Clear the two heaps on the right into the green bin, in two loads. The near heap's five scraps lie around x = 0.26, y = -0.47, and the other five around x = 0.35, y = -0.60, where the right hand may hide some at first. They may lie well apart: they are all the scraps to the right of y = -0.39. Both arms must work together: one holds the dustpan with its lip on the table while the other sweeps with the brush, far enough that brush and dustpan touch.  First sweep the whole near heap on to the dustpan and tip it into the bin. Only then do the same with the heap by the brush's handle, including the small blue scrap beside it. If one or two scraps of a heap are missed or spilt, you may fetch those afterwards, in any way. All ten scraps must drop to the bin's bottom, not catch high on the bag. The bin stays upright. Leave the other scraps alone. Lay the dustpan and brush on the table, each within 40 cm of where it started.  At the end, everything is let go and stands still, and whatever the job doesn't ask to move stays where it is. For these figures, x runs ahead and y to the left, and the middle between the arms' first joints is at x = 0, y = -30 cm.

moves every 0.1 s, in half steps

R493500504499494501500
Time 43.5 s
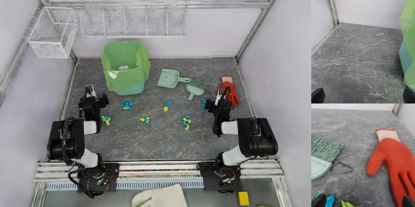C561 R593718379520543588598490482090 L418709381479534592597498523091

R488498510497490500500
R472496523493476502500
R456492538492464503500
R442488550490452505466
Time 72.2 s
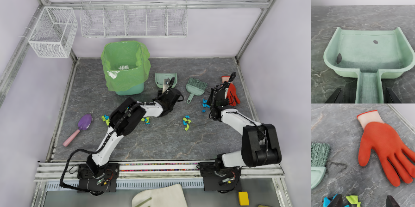C561 R593712378536563568589499454052 L518725399498547588600501502048

L514496502501506499500
L511496503501506499500
L510498501501506499500
L508500500
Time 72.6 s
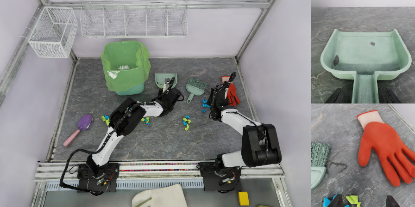C561 R593712378536563568589499454052 L519725400500547588600500500048

L504502498
hold
hold
L499504499
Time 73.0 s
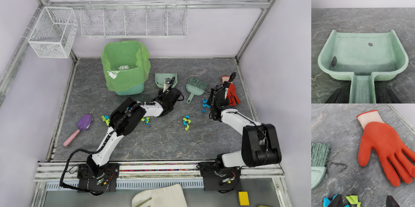C561 R593712378536563568589499454052 L520724400501546589600499499048

L499504499
L497504497
L499504499
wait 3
R500500500500500500494 L499502499499500501460
R500500500500500500494 L499502499499500501460
L499502499499500501472
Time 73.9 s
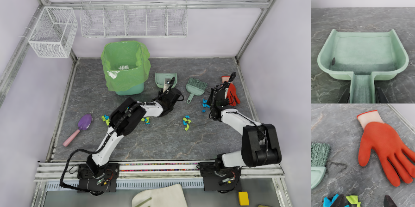C561 R593712378536563568589499454047 L520725400501546589600499499026

L499502499499500501476
L499502499499500501476
L499502499499500501476
L498488496
L498476496
L498446490
L497418483499502501490
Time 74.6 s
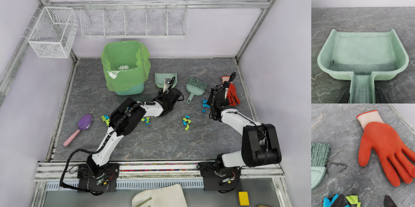C561 R593712378536563568589499454047 L519724399501547588600500499026

L497414483
L493408466501512496490
L491410448503520494490
L489428424503530494490
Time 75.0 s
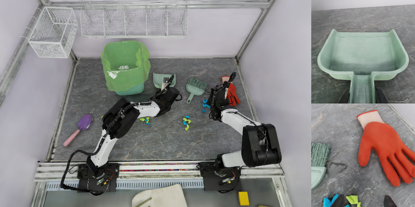C561 R593712378536563568589499454047 L515718394503551586600503494026

L498434418505538491490
L508440430508536488490
R493502502 L512440435510538487490
R485504505 L512438432511540486490
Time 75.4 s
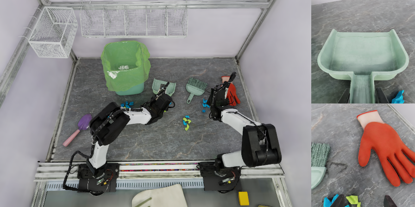C561 R593712378536563568589499454047 L511718381516555582597505478026

R482506505 L509438432511538486490
R462512508 L513436427512540484490
R449516510 L515436426512542484490
R445514511 L512440426511540486490
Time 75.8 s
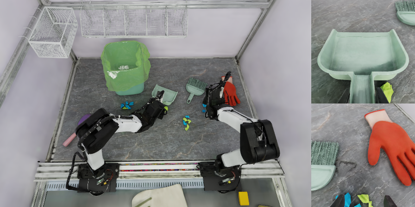C561 R586713380535563569589499455047 L508717368531556577592504460026

R444516513 L511442425511542486490
R445518511 L510442422509544484490
R448520509 L509448423509542484490
R445522506 L509450421510542487490
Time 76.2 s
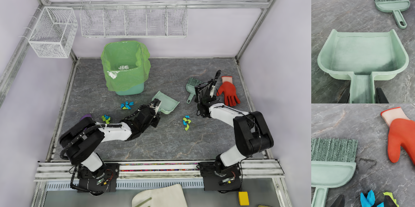C561 R576715384534563570590500456047 L505715355545557569583502444026

R446522504497506497500 L509452418510544487490
R448522506497504497500 L508456422510542487490
R449522504497504497500 L505458416508544488490
R451524503496506496500 L503466412507544490490
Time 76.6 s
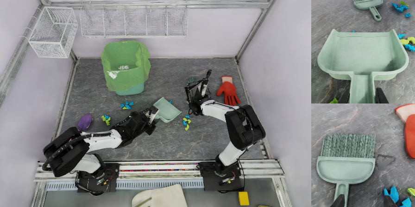C561 R566717386534563570590501456047 L503712343559554560571500430026

R453522503496506496500 L500470412504544493490
R466520498496504496500 L501474421504540493490
R483518492496504496500 L502478431503534494490
R493518490496504493500 L501484438501530496490
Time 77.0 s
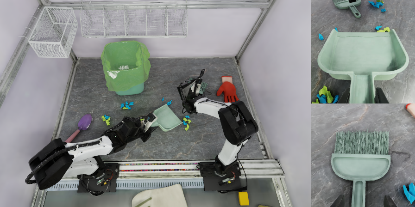C561 R560718388534563570589502455047 L502710333568554550559500419026

R494516492496504493500 L501486446501526496490
R494516492496502493500 L503486456503522494490
R495514490494502495500 L503486462504520496490
R498514490494502495500 L506484473503516494490
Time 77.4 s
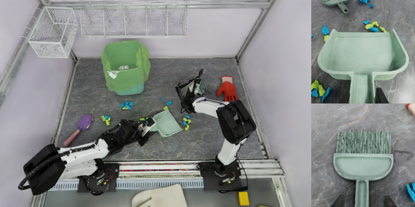C561 R558718389535562570589502454047 L501711327572555543552500414026

R500514489494500495500 L506482476504514493490
R501514487496500493500 L506482476504514493490
R503514489494500492500 L503480473504514493490
R501514487494500492500 L505480472504514493490
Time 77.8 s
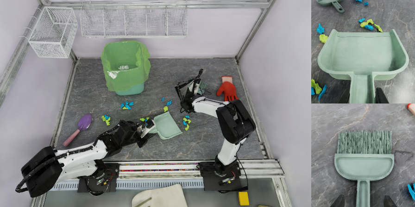C561 R558718389535562570589502454047 L500711325573555540548500412026

R503516489493500493500 L506480476504512493490
R503514489494500495500 L507484481504510493490
R504508493 L507484487503508494490
R503504494 L507484490504506493490
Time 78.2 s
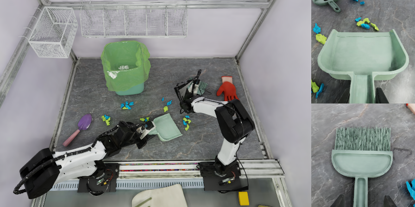C561 R558720388536563569589499454047 L500711323574556538546500411026

R501502496 L508480491504506493490
R500502497 L510478493505506491490
R501502499 L508480494504504493490
L507488496503504494490
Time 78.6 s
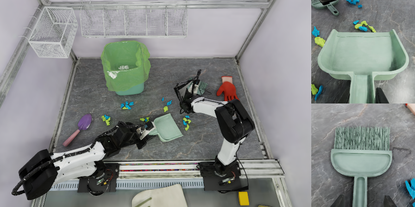C561 R558720387537563568589498454047 L500709322576554538545500410026

L504492498
L504494501
L503494503
L502494504
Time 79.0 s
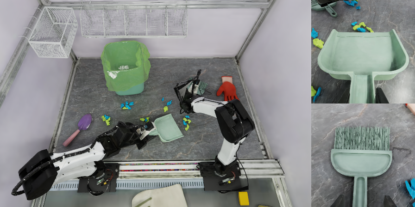C561 R558720387537563568589498454047 L501709322577553537543500410026

L500496503
hold
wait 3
R502514504
R502526510
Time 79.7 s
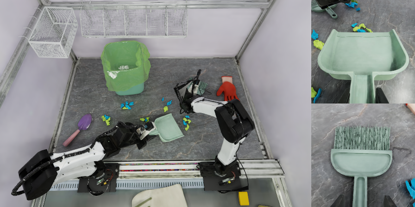C561 R558721388537563568589498454047 L501708322577552537543500410026

R502536516
R502536516
R500530517
R500522517
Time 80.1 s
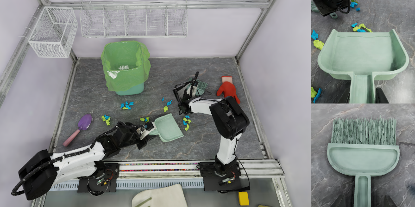C561 R558726389537563568589497454047 L501708322577552537543500410026

R502518516
R500516514
R500512511
R502514510
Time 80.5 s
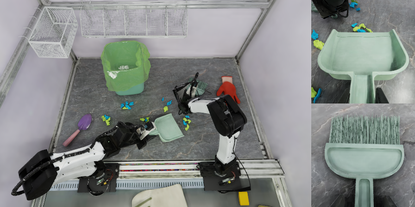C561 R558729390538563568588498453047 L501708322577552537543500410026

R503514511
R503514508
R502512507
R499508504
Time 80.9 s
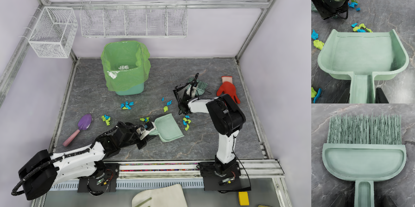C561 R558730391538562568588498453047 L501708322577552537543500410026

R499506504
R500504503
R500506503
R499506501
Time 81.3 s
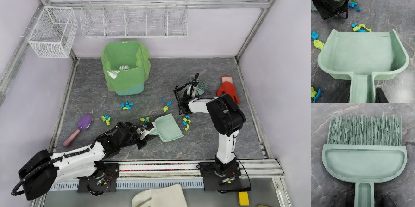C561 R559730392538562569588498453047 L501708322577552537543500410026

R499504501
R497504500
R499504499
R500504497
